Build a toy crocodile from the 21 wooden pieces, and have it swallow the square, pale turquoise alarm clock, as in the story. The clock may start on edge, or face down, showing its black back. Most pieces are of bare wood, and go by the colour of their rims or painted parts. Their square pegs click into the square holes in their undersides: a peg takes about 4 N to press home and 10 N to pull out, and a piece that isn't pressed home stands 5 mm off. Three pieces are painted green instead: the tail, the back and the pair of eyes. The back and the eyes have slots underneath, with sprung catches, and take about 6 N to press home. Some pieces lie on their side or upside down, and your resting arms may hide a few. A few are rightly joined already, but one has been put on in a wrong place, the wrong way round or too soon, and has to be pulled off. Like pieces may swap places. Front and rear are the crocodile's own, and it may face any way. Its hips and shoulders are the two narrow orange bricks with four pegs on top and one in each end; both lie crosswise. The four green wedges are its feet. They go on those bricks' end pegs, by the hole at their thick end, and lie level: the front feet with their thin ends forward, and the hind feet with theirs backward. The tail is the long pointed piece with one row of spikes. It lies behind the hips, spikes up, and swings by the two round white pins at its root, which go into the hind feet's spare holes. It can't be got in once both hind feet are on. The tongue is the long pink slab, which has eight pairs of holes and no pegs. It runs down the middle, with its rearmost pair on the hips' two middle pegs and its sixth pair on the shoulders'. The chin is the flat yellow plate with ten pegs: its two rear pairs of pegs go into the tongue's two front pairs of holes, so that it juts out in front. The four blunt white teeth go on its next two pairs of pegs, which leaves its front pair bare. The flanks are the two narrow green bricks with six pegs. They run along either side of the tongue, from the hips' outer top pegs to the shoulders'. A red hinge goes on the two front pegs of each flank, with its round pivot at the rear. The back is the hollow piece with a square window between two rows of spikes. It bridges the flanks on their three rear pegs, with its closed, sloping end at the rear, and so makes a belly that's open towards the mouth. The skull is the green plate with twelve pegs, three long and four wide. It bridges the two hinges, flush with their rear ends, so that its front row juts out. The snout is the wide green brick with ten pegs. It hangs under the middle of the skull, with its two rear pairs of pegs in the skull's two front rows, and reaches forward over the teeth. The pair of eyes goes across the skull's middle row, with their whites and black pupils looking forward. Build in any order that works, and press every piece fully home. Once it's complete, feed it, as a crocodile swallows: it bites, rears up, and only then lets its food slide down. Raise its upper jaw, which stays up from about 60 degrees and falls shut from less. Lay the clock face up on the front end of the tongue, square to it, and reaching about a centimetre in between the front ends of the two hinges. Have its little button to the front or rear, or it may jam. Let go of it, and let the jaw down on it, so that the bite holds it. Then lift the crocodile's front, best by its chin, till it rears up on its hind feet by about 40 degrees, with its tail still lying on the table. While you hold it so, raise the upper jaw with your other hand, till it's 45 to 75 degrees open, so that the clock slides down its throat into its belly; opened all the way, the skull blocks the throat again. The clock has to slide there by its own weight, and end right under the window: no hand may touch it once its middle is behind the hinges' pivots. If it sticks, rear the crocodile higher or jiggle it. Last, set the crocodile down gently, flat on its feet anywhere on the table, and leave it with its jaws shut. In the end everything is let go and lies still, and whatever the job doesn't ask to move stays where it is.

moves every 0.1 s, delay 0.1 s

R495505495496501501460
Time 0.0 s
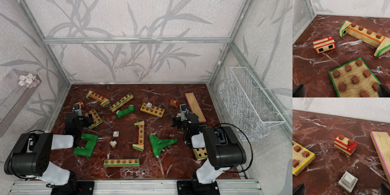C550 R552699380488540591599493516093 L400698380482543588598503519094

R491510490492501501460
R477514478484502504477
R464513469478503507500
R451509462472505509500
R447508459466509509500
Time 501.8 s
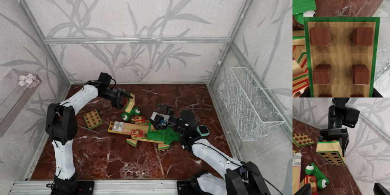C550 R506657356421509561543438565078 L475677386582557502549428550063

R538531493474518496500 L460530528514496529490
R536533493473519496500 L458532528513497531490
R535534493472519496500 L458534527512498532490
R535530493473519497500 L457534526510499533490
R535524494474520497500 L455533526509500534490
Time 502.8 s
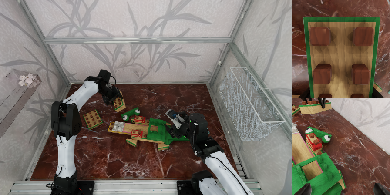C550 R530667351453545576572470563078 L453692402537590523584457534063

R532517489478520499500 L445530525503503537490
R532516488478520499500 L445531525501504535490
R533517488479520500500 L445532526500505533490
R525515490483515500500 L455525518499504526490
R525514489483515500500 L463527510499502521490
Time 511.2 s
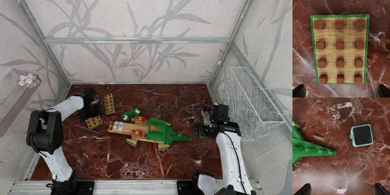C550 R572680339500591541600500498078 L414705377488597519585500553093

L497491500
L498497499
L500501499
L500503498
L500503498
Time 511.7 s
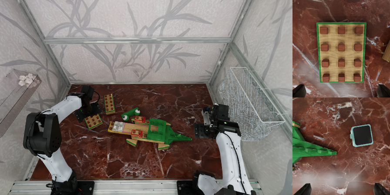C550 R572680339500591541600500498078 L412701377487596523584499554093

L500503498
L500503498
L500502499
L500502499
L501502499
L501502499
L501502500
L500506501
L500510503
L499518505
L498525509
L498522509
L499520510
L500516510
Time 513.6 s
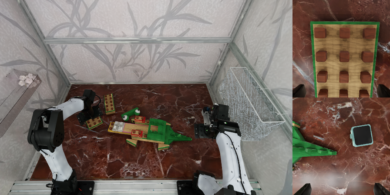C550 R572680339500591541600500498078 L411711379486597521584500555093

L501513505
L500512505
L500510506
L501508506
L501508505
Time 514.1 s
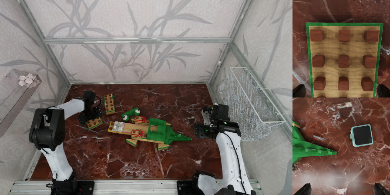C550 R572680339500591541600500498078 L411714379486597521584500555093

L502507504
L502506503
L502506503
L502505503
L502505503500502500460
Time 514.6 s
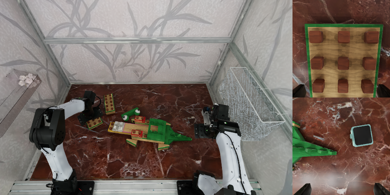C550 R572680339500591541600500498078 L411714380486597522584499555093

L502504502500502500460
L501502501500501500460
L501502501500501500460
L501502501500501500460
L501502501
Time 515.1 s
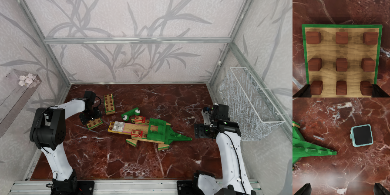C550 R572680339500591541600500498078 L411715380486597522584499554077

L501502501
L501502501
L501502501
L501502501
L501502501
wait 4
L500499499
L500497498
L500489496498500500490
L500481493497500500490
L501462492495506499490
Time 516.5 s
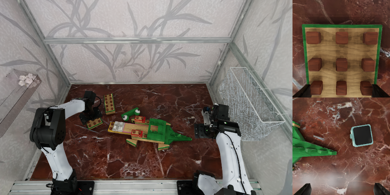C550 R572680339500591541600500498078 L411715380487597522585499553077

L502443493494512499490
L507437499495530498490
L509437503495544497490
L513448504495555497490
L518458505496561497490
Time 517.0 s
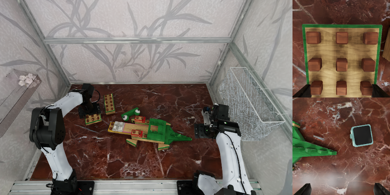C550 R572680339500591541600500498078 L413702382493598517596501528077

L524472507496564497490
L527483508496566497490
L530487509498567496490
L532485511500567495490
L536482515504567493490
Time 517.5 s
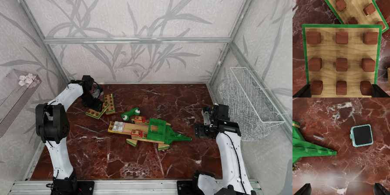C550 R572680339500591541600500498078 L420698389508599512590498456077

L540481518507567492490
L537489514508560492490
L531497509508552493490
L520501500505535495490
L513500496503522496490
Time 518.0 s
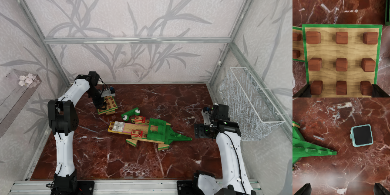C550 R572680339500591541600500498078 L429699398520598509543499410077

L510494496503512496490
L510491496502507496490
L509489496502504496490
L509486497502503495490
L509486496501502495490
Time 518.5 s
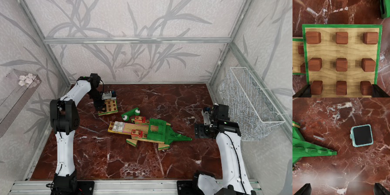C550 R572680339500591541600500498078 L431704398522597506527500404077

L508486495501502496490
L508486495501502496490
L507486495501501497490
L505486497
L504486498
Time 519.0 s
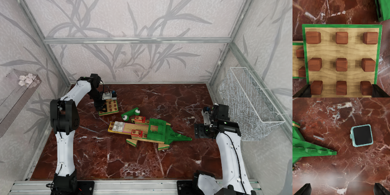C550 R572680339500591541600500498078 L432704398524597505526499403077

L502486499
L501488500
L500493500
hold
L499502500
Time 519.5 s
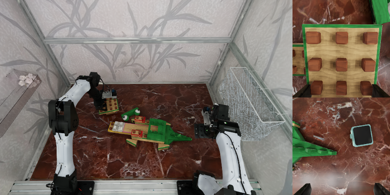C550 R572680339500591541600500498078 L433700397525596508525501403077

L499502501
L499502501
L499502501
L499502501
L499502501
L499502501
L499502501
L500502501
L500505501
L501508501499500500490
L501509501
L501512500498499500490
L502515500
L502516501
L502516500497499500490
L502514500
L502514500497499500490
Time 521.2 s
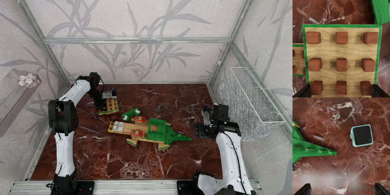C550 R572680339500591541600500498078 L433700397525596508526501403077

L502514500
L502514500
L502512500
L501507500
hold
hold
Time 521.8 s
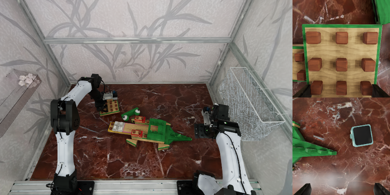C550 R572680339500591541600500498078 L433704397525597505527499404077

hold
hold
hold
hold
hold
L500500500
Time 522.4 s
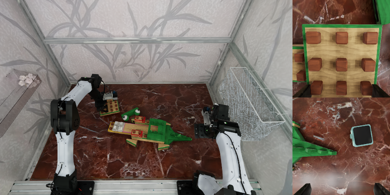C550 R572680339500591541600500498078 L433704397525597506527499404077

L500502500
L499504501
L499506501
L499505500
L499504501
L499503501
L499502501
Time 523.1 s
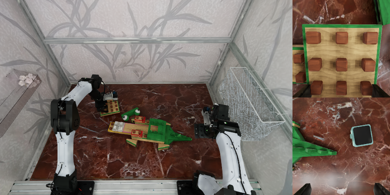C550 R572680339500591541600500498078 L433705397525597506526499404077

L499502500
L499502500
L499502500
L499502500
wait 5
L498507495497500501490
L496513490494500503490
L483553460478500511490
L471591432462500519490
L470590433463500519490
L472585435464500518490
L472577436466500518490
L500500500500500500490
L500500500500500500490
L499502499
L498503498
L498500498
L498498498
L499495499
L499492499
L498489499
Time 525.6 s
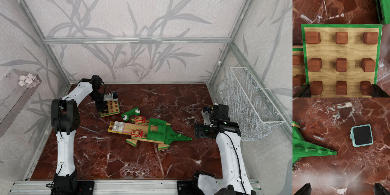C550 R572680339500591541600500498078 L433707398525597505526498404077

L498487499500499501490
L498487499
L498488500
L498488500
L499488500
L499488500
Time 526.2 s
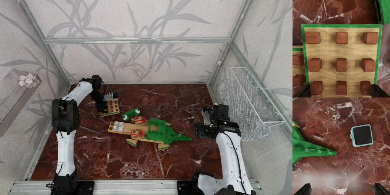C550 R572680339500591541600500498078 L433707397525597504526497404077

L499488500
L498489501
L498491503
L499492505503500501490
L500492505504500501490
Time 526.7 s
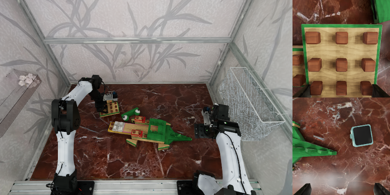C550 R572680339500591541600500498078 L433706396525597502527495404077

L500493505503500500490
L500495503
L500495502
L501496502
L501496502
L500496502
L500496502
L500496501
L501497501
L501497501
L501497501
L500497501
L500498501
hold
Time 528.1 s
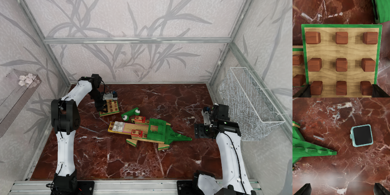C550 R572680339500591541600500498078 L433704397524597503527497404077

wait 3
L501498498
L501496497
L500488496498500500490
L499480495
L508466487496494503490
L518459477494487505490
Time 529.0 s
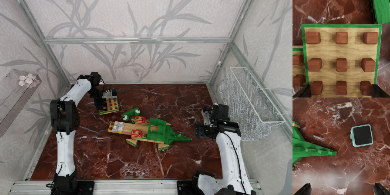C550 R572680339500591541600500498078 L433701398524597505527498404077

L531456465493477507490
L542454459494470507490
L548467454496462507490
L549483452496456507490
L546500449495451506490
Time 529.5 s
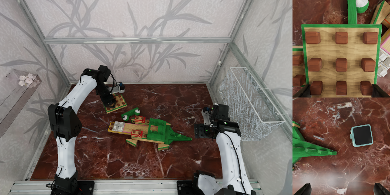C550 R572680339500591541600500498078 L450680386518598511550500414077

L545507453497449506490
L543502457501448504490
L542492460504448502490
L543486464507450499490
L544484467508452497490
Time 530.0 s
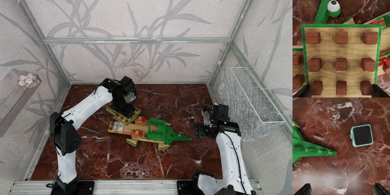C550 R572680339500591541600500498078 L473676363511598514586498448077

L529502481507462497490
L515517494506472499490
L498530505504481502490
L490535511503486505490
L490531510503491505490
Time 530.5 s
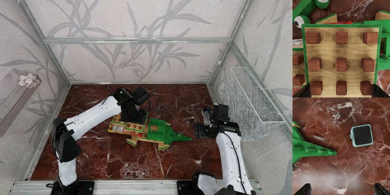C550 R572680339500591541600500498078 L485676352511597520597493478077

L491525509504494505490
L491518509504496505490
L490518508503496506490
L490519508502497507490
L490519507502497507490
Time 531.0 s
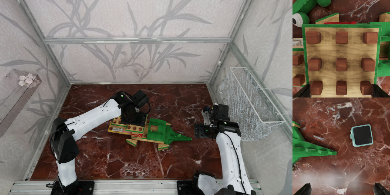C550 R572680339500591541600500498078 L485680353512597522598492482077

L490519507502497508490
L490519507501497508490
L490519507501497508490
L490519507501497508490
L491517506501497508490
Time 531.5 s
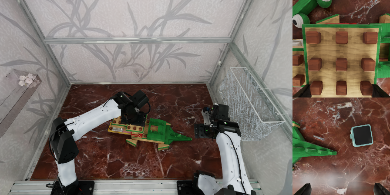C550 R572680339500591541600500498078 L485681353511597523598493482077

L493515504500498506490
L495511503500499504490
L496507501
L497506500
L497506499
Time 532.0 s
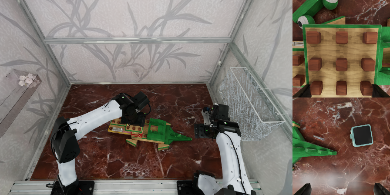C550 R572680339500591541600500498078 L484683355507597525599497484077

L497506499
L497506499
L497506499
L497506499
L497506499
L497506499
L497506499
L496503500500499503490
L495500502502498504490
L494503502502498502490
L494506501501499499490
L497503498
L502492499500501495490
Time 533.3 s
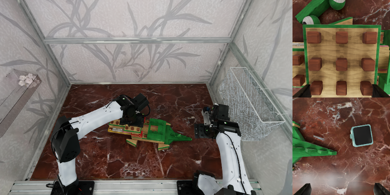C550 R572680339500591541600500498078 L481687356503596526599501487077

L504487499501500495490
L504487499501499495490
L504487499501499495490
L505487499501498495490
L504487500501500496490
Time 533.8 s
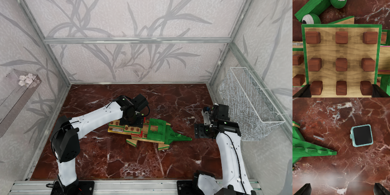C550 R572680339500591541600500498078 L481688356503597526599500487077

L504487500501501496490
L504487500501503496490
L504487499502505497490
L504488498502505497490
L504490498502505498490
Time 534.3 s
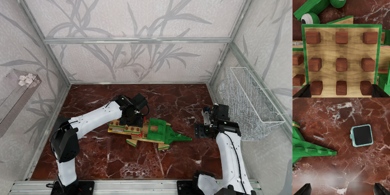C550 R572680339500591541600500498078 L481687356505597525599498488077

L503492497502504499490
L503494497501502499490
L503495496501501499490
L503495496501499499490
L503495496501500500490
L502495497501501500490
L502495499
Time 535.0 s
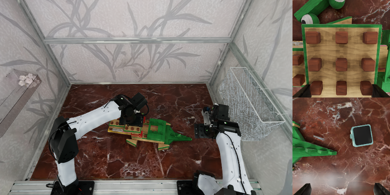C550 R572680339500591541600500498078 L481686356506597525599497488077

L501495500
L503497500502502502490
L504500499502502505490
L504499499502502505490
L504499500502502504490
L504501500501502504490
L503503500501502504490
L503503500501502504490
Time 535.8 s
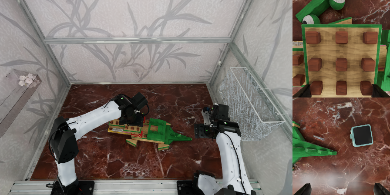C550 R572680339500591541600500498078 L481685356505596526599498488077

L503503500501502503490
L503504500501501503490
L502503500
L501502501
hold
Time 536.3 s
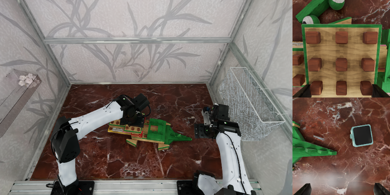C550 R572680339500591541600500498078 L482686356503596527599501486077

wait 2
L500502500500500499490
L500505500499501498490
L500507500498501497490
L500510500498501497490
L501510499498501497490
L501508498498501497490
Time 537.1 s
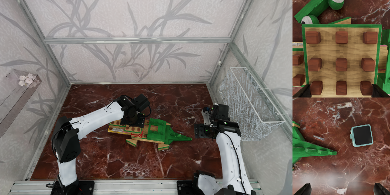C550 R572680339500591541600500498078 L482686356503596527599501486077

L501505499498501497490
L500504499498501498490
L500504498498501498490
L500504498498501498490
L499504499
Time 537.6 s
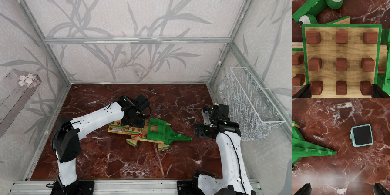C550 R572680339500591541600500498078 L482687356504596527599500486077

L499502499
L498501498
L498501498
L498501498
L498501498
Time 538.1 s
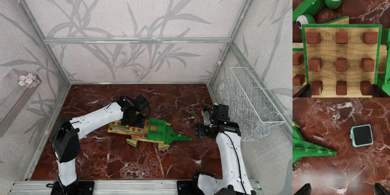C550 R572680339500591541600500498078 L483688356506596526599498485077

L498501498
L498501498
L497499499
L497498499
L498498499
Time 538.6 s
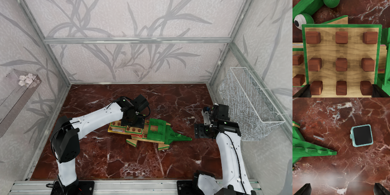C550 R572680339500591541600500498078 L483689356507596525599497485077

L498498499
L499498500
L498498499
L497498498501500502490
L497498498
L497498498
L496498498
L496498499
L496498499
L496498499
L496498499
L496498500
L496498500
L497499499
L498499499
L498499499
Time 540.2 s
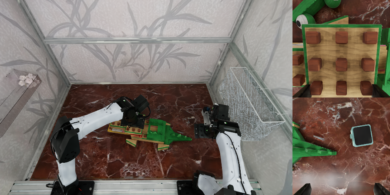C550 R572680339500591541600500498078 L483689355505596526599499485077

hold
hold
L505503499
L507503499498501497490
L506503499498500498490
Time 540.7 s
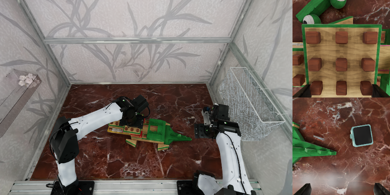C550 R572680339500591541600500498078 L481688355502596528599502486077

L507502499497500497490
L507501499497500496490
L507501499497500496490
L507501499497500497490
L507501499498500497490
L506501499
L506501500
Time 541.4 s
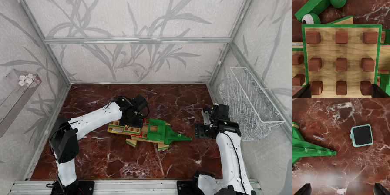C550 R572680339500591541600500498078 L480688356503596526599500486077

L506501500
L505500500
L505500500
L505501500
L504501501
L503502501
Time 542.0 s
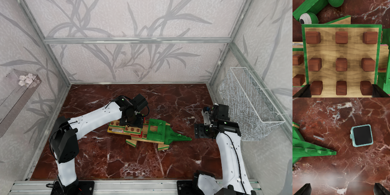C550 R572680339500591541600500498078 L481687355505597525599498486077

L501502501
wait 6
L501503498501501501490
L501504497
L501504497
L500504497
